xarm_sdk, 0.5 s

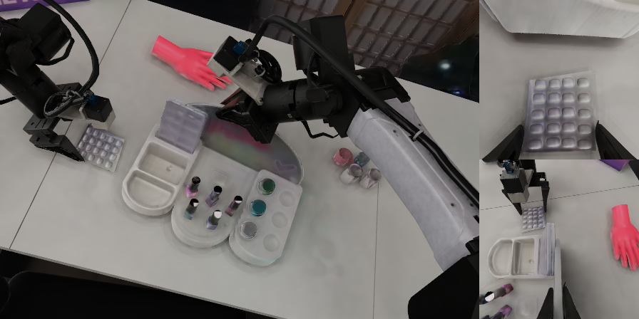R 403 -9 162, 9 70 -71, 99 -13 0, 7. L 354 206 18, -4 -61 -79, -100 6 1, 69. Camera 8 -13 711, 50 -6 -86, 24 -95 21
right.set_servo_cartesian([403.3, -9.1, 161.9, -179.9, -44.9, 82.4])
right.set_gripper_position(67)
left.set_servo_cartesian([354.2, 205.7, 17.6, 179.5, -37.5, -93.1])
left.set_gripper_position(642)

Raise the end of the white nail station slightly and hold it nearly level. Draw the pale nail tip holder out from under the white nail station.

right.set_servo_cartesian([406.7, -6.3, 150.3, -180.2, -42.9, 82.5])
right.set_gripper_position(0)
left.set_servo_cartesian([354.5, 234.2, 17.3, 180.0, -35.5, -93.5])
left.set_gripper_position(469)
